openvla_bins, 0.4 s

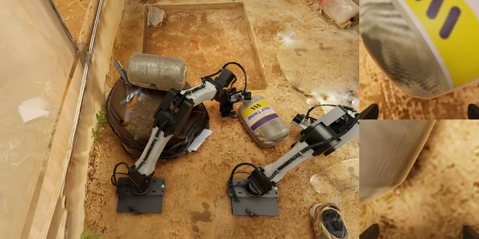R 538 91 1004, -35 27 89, 67 -59 45, 93. L 266 -54 1053, 66 38 65, -12 90 -41, 94. Camera 957, -2 -48 -88

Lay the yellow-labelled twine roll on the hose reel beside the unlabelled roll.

111 138 134 129 111 134 254 131 132 137 128 130 124 254
